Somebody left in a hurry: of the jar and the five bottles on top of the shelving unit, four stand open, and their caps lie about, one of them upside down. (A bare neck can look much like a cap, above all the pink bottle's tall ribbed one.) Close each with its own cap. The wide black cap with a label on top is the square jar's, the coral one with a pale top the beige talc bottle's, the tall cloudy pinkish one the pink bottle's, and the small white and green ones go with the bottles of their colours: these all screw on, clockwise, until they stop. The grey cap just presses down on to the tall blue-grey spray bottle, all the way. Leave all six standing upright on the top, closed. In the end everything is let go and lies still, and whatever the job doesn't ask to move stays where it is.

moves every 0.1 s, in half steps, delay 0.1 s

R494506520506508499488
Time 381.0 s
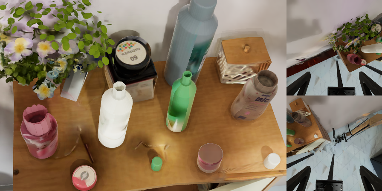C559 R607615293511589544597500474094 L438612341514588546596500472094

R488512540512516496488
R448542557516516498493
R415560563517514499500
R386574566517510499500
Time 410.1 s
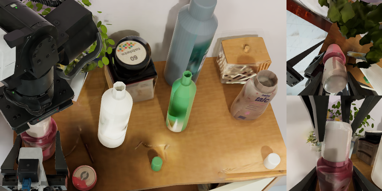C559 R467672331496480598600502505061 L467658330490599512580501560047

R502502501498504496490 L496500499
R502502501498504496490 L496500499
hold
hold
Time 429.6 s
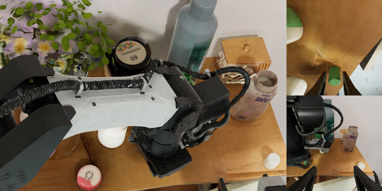C559 R553661309488514598599499512068 L520688323501600499549498413026

L500498500500500500488
L500498500500500500489
L500498500500500500489
hold
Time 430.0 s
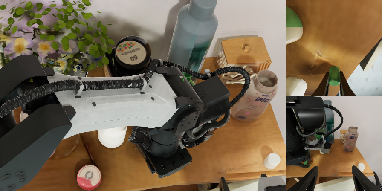C559 R553661309488514598599500512065 L520688323501600499549498413019

hold
L492478494499500504490
L484458492497500508490
L502414504506498494490
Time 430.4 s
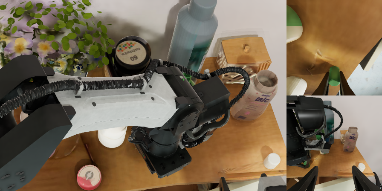C559 R553661309488513598599500512065 L519688323500600498549499413019

L527374520519494479490
R498518511492506494500 L523332520522460467490
R493532524486512488500 L513298513522426459490
R462524561491516489500 L497314508510390463490
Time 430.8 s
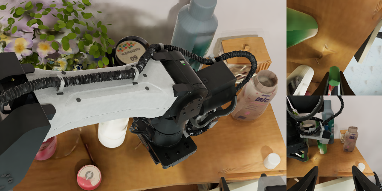C559 R553662310489514598599499511065 L521675324505600504556500417019

R432510587500518493500 L486346507497368469490
R410504603513516502500 L477396506481356478490
R408506602523518508500 L468430505472350484490
R424534586519514508500 L465440503467346488490
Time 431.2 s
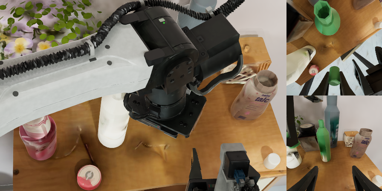C559 R541665325495513599600497506065 L520653327516598511592490462019

R435550572514510504500 L468444498467344488490
R467528553511508505500 L470450494468350491490
R488506540509508504500 L468462493467356495490
R498486521508506503500 L473474494471378497490
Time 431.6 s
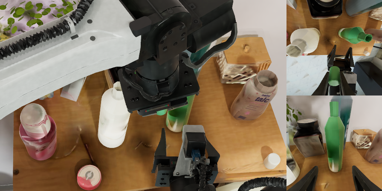C559 R531674336498509600600499502065 L517644330516598510593482533019

R499486512506504502500 L477478494475396498490
R504496505 L484490494481430499490
R505500503 L492498494487458501490
R502502504 L496502492490478501490
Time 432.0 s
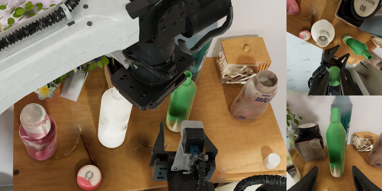C559 R530672338499506600600500501065 L514641331513599507568486572019

R502502504 L498502492493486500490
L498498492496492499490
L497496493496494499490
L497496493
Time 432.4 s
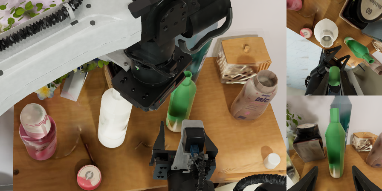C559 R530672338499505600600500501065 L514642331512599506563488577019

L497496493
L499496494
L501496496
L501496498
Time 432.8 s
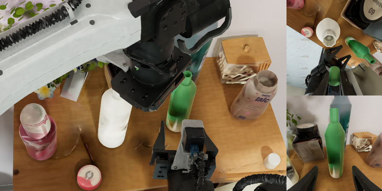C559 R530672338500505600600500500065 L514642330512599505562489578019

hold
hold
hold
hold
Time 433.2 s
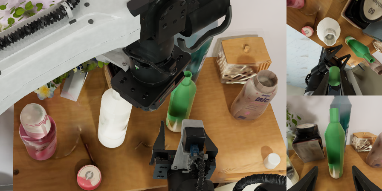C559 R530672338500505600600500500065 L514641330512599504561489578019

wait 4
R497508515
R497516529498496499500
R498518549
R500516558499496497500
R496510553501496498500
